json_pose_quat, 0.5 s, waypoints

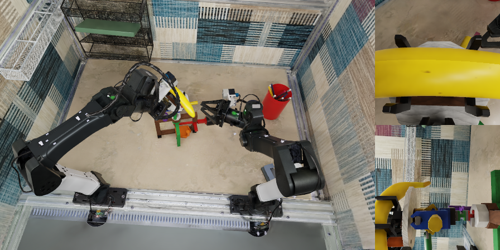R 311 -80 220, 36 93 -2, 2 -3 -100, 35. L 279 58 274, 52 -48 -70, -70 -72 -2, 12. Camera -184 -28 946, 49 1 -87, 6 -100 2
{"right": {"position": [0.311, -0.080, 0.220], "rotation": [0.685, -0.706, 0.119, -0.136], "gripper": 0.035}, "left": {"position": [0.279, 0.058, 0.274], "rotation": [0.136, 0.854, -0.352, 0.359], "gripper": 0.012}}

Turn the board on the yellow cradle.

{"right": {"rotation": [0.685, -0.706, 0.119, -0.137]}, "left": {"position": [0.277, 0.055, 0.274], "rotation": [0.106, 0.881, -0.264, 0.379], "gripper": 0.000}}
